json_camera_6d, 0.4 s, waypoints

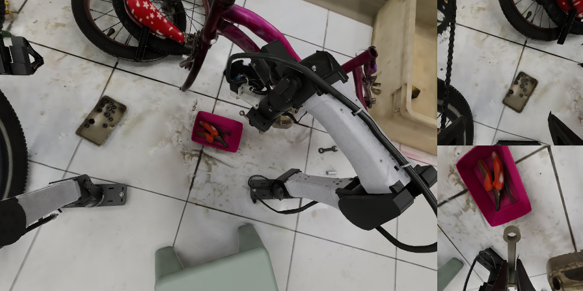R 100 -69 572, -25 22 94, 62 -71 32, 8. L -415 -173 398, -14 -28 95, 99 -2 14, 92. Camera 721, 13 -22 -97
{"right": {"position": [0.100, -0.069, 0.572], "rotation": [-0.743, -0.668, -0.040, 0.623, -0.712, 0.325], "gripper": 0.008}, "left": {"position": [-0.415, -0.173, 0.398], "rotation": [0.024, -0.960, -0.277, 0.990, -0.015, 0.138], "gripper": 0.092}}

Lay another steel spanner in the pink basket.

{"right": {"position": [0.030, -0.082, 0.637], "rotation": [-0.883, -0.468, -0.030, 0.426, -0.829, 0.363], "gripper": 0.000}, "left": {"position": [-0.415, -0.173, 0.398], "rotation": [0.025, -0.960, -0.278, 0.990, -0.014, 0.139], "gripper": 0.092}}
